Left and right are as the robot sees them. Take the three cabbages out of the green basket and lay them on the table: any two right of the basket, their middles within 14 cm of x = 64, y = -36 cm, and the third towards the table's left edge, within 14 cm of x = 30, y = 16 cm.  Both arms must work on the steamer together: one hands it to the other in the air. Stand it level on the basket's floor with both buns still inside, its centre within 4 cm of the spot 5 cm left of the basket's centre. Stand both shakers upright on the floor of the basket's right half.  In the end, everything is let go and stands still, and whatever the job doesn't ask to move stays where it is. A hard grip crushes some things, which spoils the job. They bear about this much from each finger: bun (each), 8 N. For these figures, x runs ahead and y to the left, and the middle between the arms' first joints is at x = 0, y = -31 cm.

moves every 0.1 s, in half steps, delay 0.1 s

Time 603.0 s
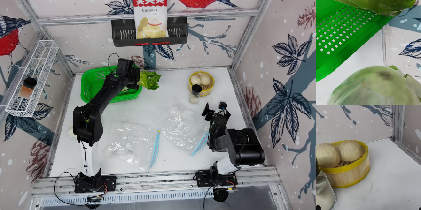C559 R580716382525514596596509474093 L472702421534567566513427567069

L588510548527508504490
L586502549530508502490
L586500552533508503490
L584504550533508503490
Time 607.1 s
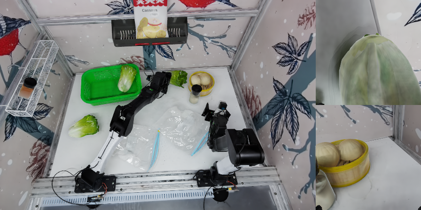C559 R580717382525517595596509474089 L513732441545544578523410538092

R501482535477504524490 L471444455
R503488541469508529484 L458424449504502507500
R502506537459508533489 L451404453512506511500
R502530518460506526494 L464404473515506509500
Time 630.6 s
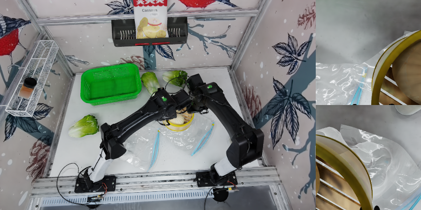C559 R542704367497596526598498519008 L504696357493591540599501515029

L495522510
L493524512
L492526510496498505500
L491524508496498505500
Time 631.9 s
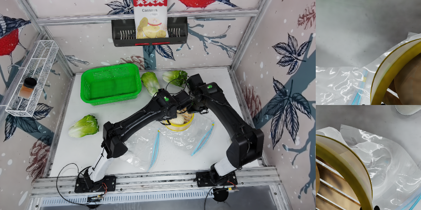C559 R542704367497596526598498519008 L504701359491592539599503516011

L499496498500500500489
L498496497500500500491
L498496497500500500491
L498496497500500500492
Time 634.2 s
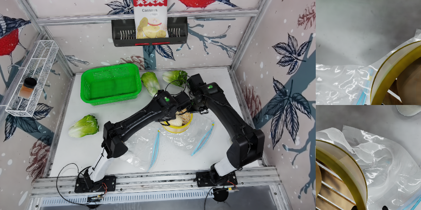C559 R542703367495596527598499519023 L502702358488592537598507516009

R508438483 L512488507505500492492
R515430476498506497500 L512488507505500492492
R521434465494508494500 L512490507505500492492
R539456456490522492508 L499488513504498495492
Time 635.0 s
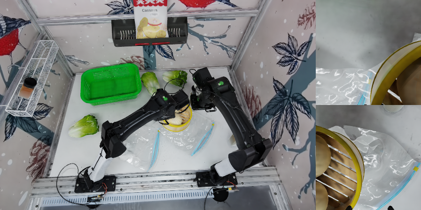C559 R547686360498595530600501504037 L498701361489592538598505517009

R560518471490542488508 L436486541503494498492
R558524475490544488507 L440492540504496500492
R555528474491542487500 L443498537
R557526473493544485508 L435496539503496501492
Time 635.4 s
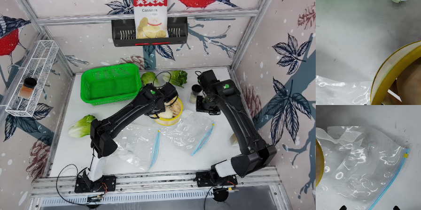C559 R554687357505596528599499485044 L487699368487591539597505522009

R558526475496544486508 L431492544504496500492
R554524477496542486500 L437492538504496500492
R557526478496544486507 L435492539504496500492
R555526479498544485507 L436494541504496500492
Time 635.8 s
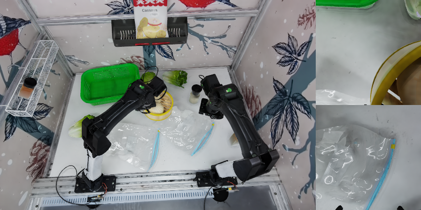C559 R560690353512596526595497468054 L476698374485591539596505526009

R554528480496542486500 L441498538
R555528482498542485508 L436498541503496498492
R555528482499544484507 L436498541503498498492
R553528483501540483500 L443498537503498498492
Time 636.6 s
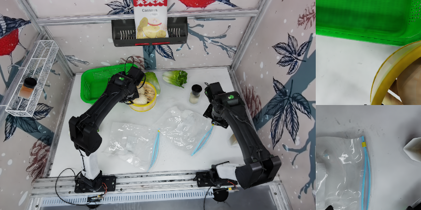C559 R572697347527594519576491436070 L453697386481590540594506533009

R555528482504544481500 L437500543505498497492
R553526483504540481500 L444500538505498497492
R556526483504542481500 L440500543506498498492
R557526482505542478500 L439500546506498498492
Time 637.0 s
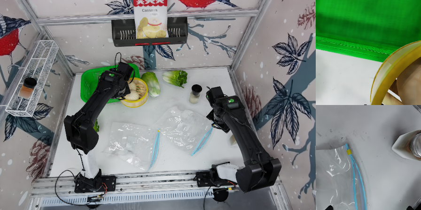C559 R577701344534592517563491423070 L442697392479589540593506536009

R555524482505540478500 L445502544505498497492
R554526480505540478500 L441504549505498497492
R555526479508542479500 L440506555505498497492
R555524479508538479500 L448508557505498497492
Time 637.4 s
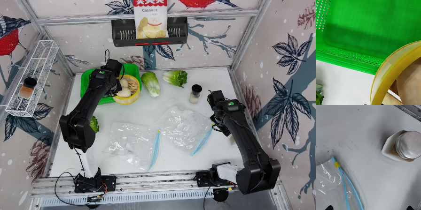C559 R582705341541590513547491412070 L431695396477589541592505539009

R555524479507540477500 L444518562505498497492
R557524478508540476500 L443526563503498498492
R554524480507538477500 L450526558
R554522477508536476500 L443522563503498498492
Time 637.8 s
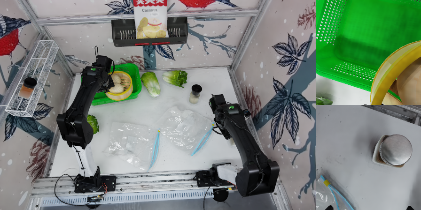C559 R588709339548587510531494405070 L420696402476588541590505542009

R554520477508536476500 L439520565506498498492
R551518479508534476500 L446520561506498498492
R545514481505528478500 L439524560505496497492
R538510485504522481500 L439524560
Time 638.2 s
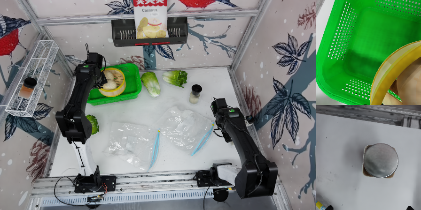C559 R592713337553584508517498402070 L410696408474587541589505545009

R534506486501518483500 L443524560505498497492
R529502486498514485500 L448528552
R525500487495510484500 L459528543501500497492
R522500486493506485500 L468526542501500497492
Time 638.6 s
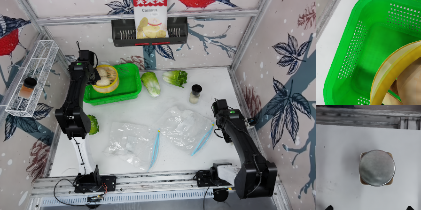C559 R594713337555583507510502401070 L399697415472586543588504548009

R519502485491504487500 L474526533
R518502484491504487500 L478528528
R518502484490504488500 L483530522
R516502485491504489500 L485530521498500497492
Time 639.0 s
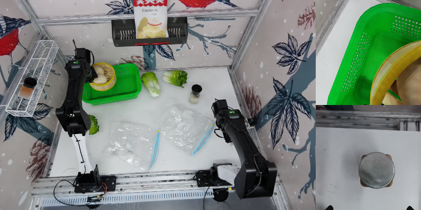C559 R595713336557582507509502400070 L395697418471585543587504549009

R511500488492502491500 L485530521
R508502490494502494500 L485528521
R503502493 L482528524
L485528521500498496492
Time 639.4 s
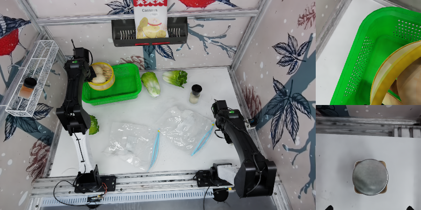C559 R597713335561579504508499400070 L393698419471585543587505549009

L490528518
L497528514
L500528514
L500526514
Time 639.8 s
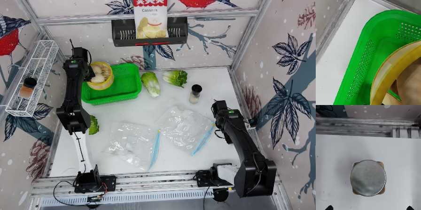C559 R597713335561579503507499400070 L392698420471585543587505549009

L500526514
L500524514
L499514513
L499502510
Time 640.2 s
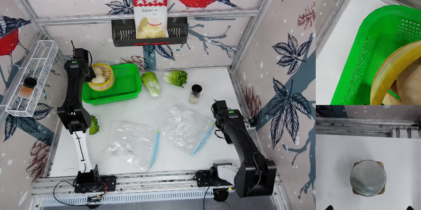C559 R597713335561579503507498400070 L392702420472587541587505549009

L499492506
L499490506
L499490503
L500492500
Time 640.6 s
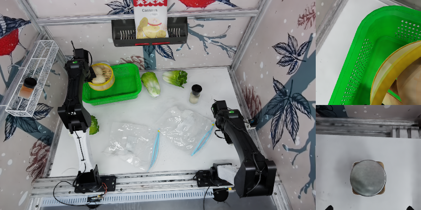C559 R597713335561579503507498400070 L392702422473587542587503549009

L500494500
L499494498
L499494498
L501494497
L501496497
L501496497
L501496497
L501496497
L501496497
L501496497
L501508497497500499492
L500518496496498498492
L501546494490494495492
L502572492485490491492
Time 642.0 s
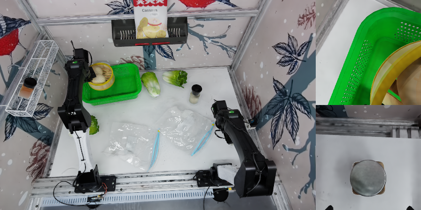C559 R597713335561579503507498400070 L392703422473587541586503550009

L503592493484490489492
L505620492479490490492
R504506502 L503636493480494491492
R508512502 L500630500487496494492
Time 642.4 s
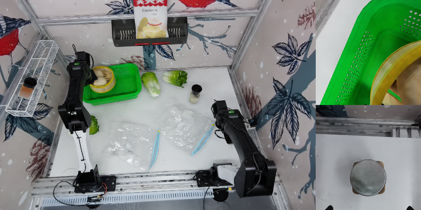C559 R597714335561579503507499400070 L392713420474590535584503554009

R515528505500498500500 L500614507492498495492
R522538505 L500590512
R525546510502494499500 L498560515
R527546516503492498500 L499550513
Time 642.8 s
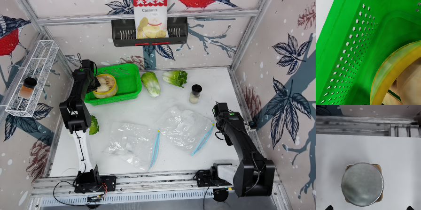C559 R600720333561579501506496400070 L392726420475591533584503555009

R528540522506492498500 L499538506
R528534525506492498500 L501534502
R528530525506492498500 L500536496493500500492
R525528524504492500500 L502538492492500498492
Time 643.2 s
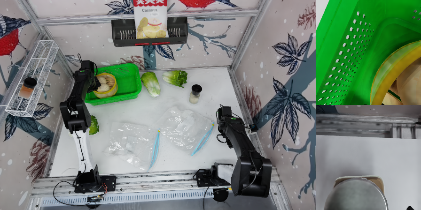C559 R604727333561579501507496400070 L392726422475590536584502555009

R520520520504494500500 L501538490492500498492
R516514521505494497500 L502536492490500499492
R509504518505494497500 L500530493492500498516
R507500515503496498500 L500524496494500499516
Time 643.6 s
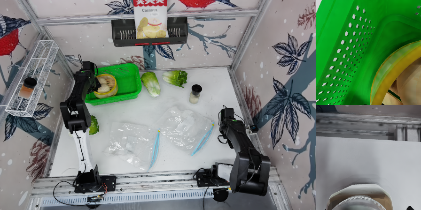C559 R606731334561580502508497400070 L392728421475590534584502555010

R505496511 L500518496494500499514
R505496508 L500518493493500500500
R505496508 L502518492493500500500
R504496507 L502516492493500500500
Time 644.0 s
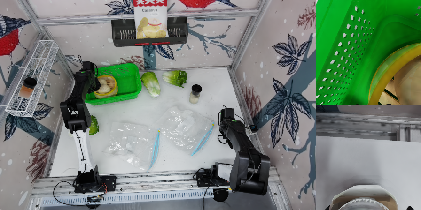C559 R606731335561579503509497400070 L392729422475591535583502555024

R504496507 L502510492494500502500
R503496505 L500506493
R502496503 L501502494
R499498503
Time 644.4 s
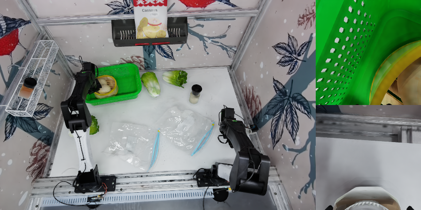C559 R607731335561579504509497400070 L392731421476591532583503555024

R499498503502500499460
R499498503502500499460
R499498503502500499460
R501498502500500500460
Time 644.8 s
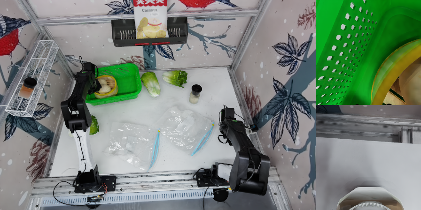C559 R607731336561579504510498400048 L392731420475592532583504555024

R501498502500500500460
R501498502500500500460
R501490502
R500482500
R493466504500496500490
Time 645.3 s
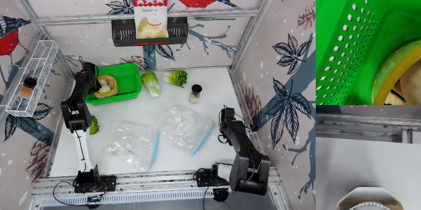C559 R606731335561579503510497401048 L392730420475591532583504555024

R487450509502492499490
R465442520503480498490
R446440527503468498490
R432448531502462499490
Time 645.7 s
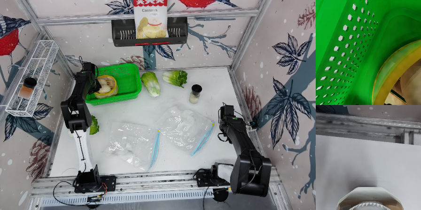C559 R602724339560579510519498402048 L392730420475591532583504555024

R435454528499462498490
R447464522499470498490
R457470518499474498490
R465472515501480497490
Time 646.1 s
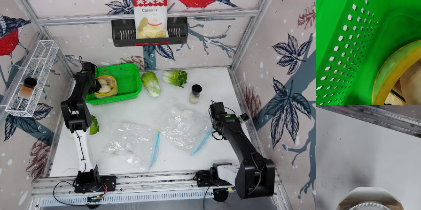C559 R592719344557580520536497407048 L392730420475591532583504555024

R469474515502480499490
R474476514502484499490
R480478513502486499490
R483480511502488499490
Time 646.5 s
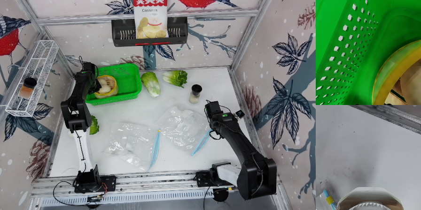C559 R588717346555580524544497410048 L392730420475591532583504555024

R483482511502490499490
R483484511502490499490
R481482512502490499490
R484482512502490499490
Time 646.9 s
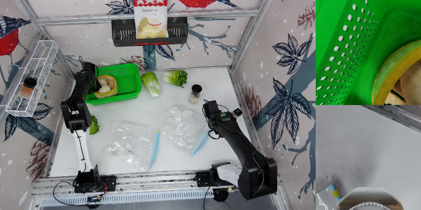C559 R585716347554580527549497413048 L392730420475591532583504555024

R489484509502492499490
R493488507502494499490
R496490505
R496490505
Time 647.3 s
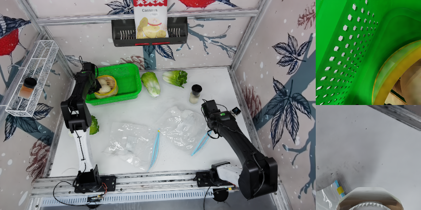C559 R584715348553580528551497414048 L392730420475591532583504555024

R498490504
R498490504
R498490504
R498492504
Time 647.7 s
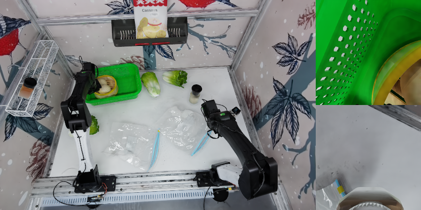C559 R584715348553580529552497414048 L392730420475591532583504555024

R499494503
hold
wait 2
R492494505502496499490 L502490496
R480490510502490499490 L505480492
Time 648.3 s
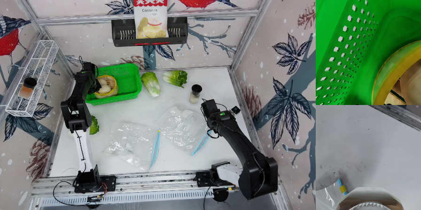C559 R583714348553580530552497415048 L392730420475591532583504555024

R456480521502478499490 L510458486
R438474530502468499490 L515436479
R450482525499474498490 L515434479
R448486526499470498490 L522422472502502499500
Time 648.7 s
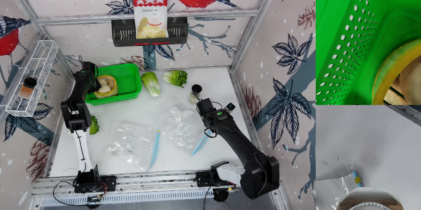C559 R576711352548579538563499422048 L392729420475592531583504555024

R442488528496468498490 L526408467
R443488527497468499490 L524410468506502498500
R433486533498466501490 L540414462510510496508
R430486535498464501490 L552424455512518497508
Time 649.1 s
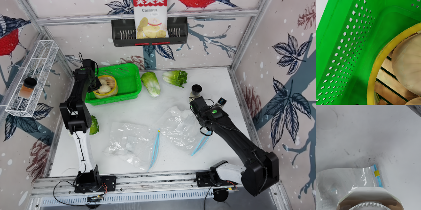C559 R567707356542579546576498435048 L395719417475591533584503554027

R433490533498468501490 L553446457510518496500
R427490537501464502490 L566454462516526495510
R425490539501462502490 L575462469522534493510
R428492536501466502490 L571470466520532494506
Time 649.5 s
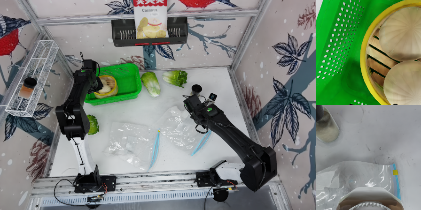C559 R557705361534579551586496450048 L404715409480591538589501545040

R422490541502464503490 L577460472525536494510
R418490543502462503490 L580456477530538495510
R425492539500464504490 L573464477527534494506
R418492543502462506490 L576464475527536494509
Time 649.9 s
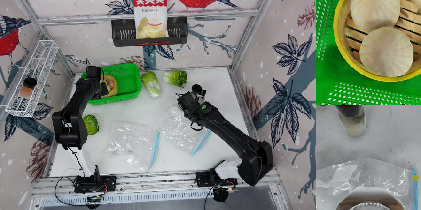C559 R547703365526579556593495464048 L414714404488588546595496532050

R412492544503458505490 L578464476530536495509
R419494540503464505490 L566470477526532495505
R413494542504460507490 L556470483523528495500
R409492544504458507490 L544468491521522496500
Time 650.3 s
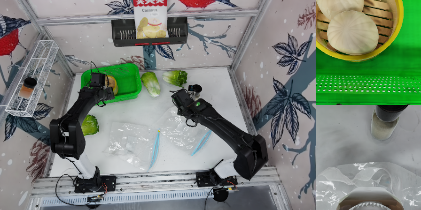C559 R536702370515579559598494484048 L425711399498583556599492515058

R419492540504462507490 L532476491517516496500
R410492541504458507490 L525480491512512497500
R404494543504456507490 L516480495510508496500
R416494539504462510490 L510482494508506497500
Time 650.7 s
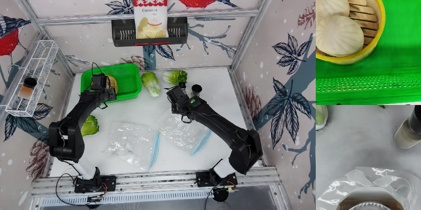C559 R525702375504580560600493502048 L428710399501580560599491510058

R410498541504458510490 L509484492506506498500
R405500541504454510490 L509484492506506498500
R417498537506462510490 L509484492505504497500
R409502539506458510490 L508488497
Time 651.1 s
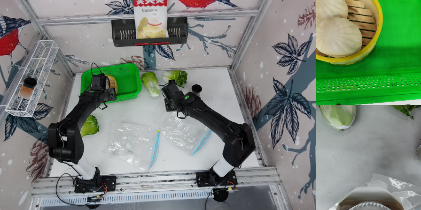C559 R515703380493581559598493521048 L428709398502579561599491508058

R404504540506452510490 L506498498
R418500538505460511490 L502504499
R413508539506456513490 L499506498
R411514538506452513490 L499504498
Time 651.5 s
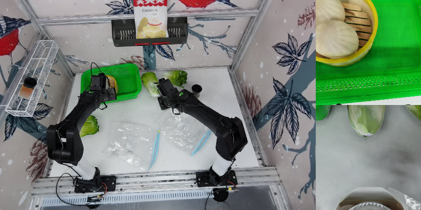C559 R506706383483581556592493538048 L429708398504578562599490507058

R402522544506444513490
R397530547506442513490
R399534543506438513490
R401534542507438515490
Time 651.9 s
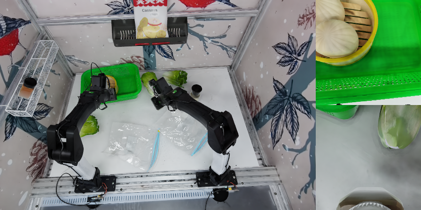C559 R493712388470582548579493560048 L429708398504578562599490507058

R405536541507438515490
R412534540507440515490
R432520531507454515490
R444520524505462516490
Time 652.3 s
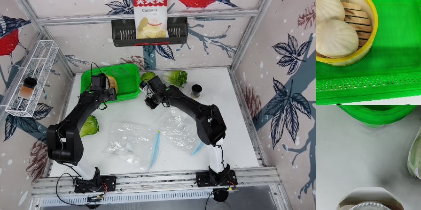C559 R482721392459583539561494579048 L429708398504578562599490507058

R454520517505468516490
R456522521505472516490
R461520520504478517490
R468518516502484515490
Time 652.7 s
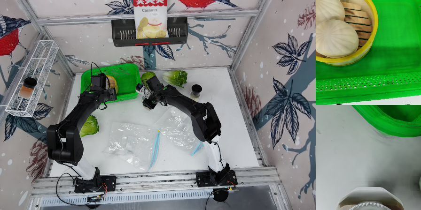C559 R479724393455582534553493585048 L429708398504578562599490507058

R472512516502488515490
R475508516504490517490
R476510515504492517490
R478514514501492516490
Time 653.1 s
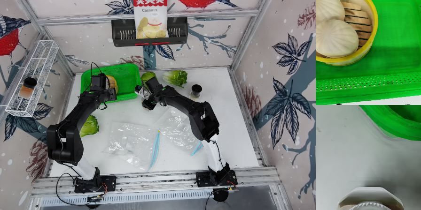C559 R477727394453582534549493587048 L429708398504578562599490507058

R481516512500494514490
R484522508499494513490
R485524507499494513490
R487520506499494513490
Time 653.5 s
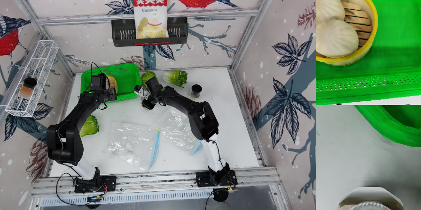C559 R477727395452581534549492587048 L429708398504578562599490507058

R488520503496494512490
R488520503496496512490
R488518503496496512490
R488518503496496512490
R489518502496496512490
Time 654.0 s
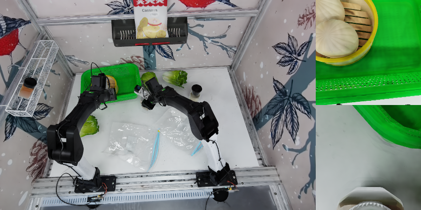C559 R476728395451580535549492587048 L429708398504578562599490507058

R491516501496496509527
R493510500497496507527
R491498501499498506524
R498502497
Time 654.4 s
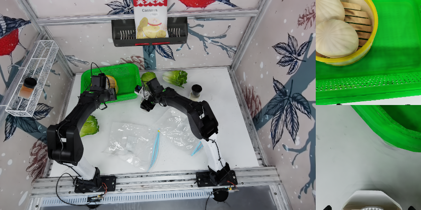C559 R475729396446577533547495588073 L429708398504578562599490507058

R504508495
R506510494
R507510496
R507510496
R507510496
R505508497
